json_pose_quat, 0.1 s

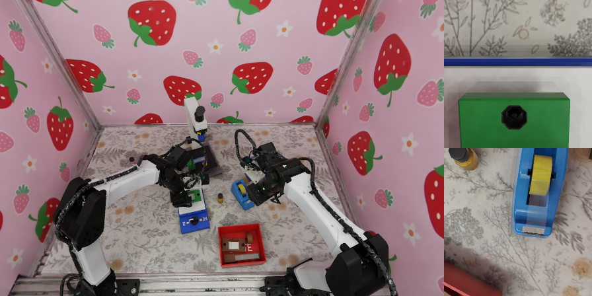R 254 -187 169, 27 20 -94, 57 -82 0, 50. L 299 62 70, 6 -28 -96, -98 -21 0, 67. Camera -141 -67 884, 64 -1 -77, -2 -100 -1
{"right": {"position": [0.254, -0.187, 0.169], "rotation": [0.053, -0.940, -0.295, -0.162], "gripper": 0.050}, "left": {"position": [0.299, 0.062, 0.070], "rotation": [0.093, 0.768, -0.623, 0.114], "gripper": 0.067}}

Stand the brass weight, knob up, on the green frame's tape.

{"right": {"gripper": 0.049}, "left": {"position": [0.298, 0.064, 0.096], "rotation": [0.093, 0.769, -0.623, 0.112], "gripper": 0.068}}
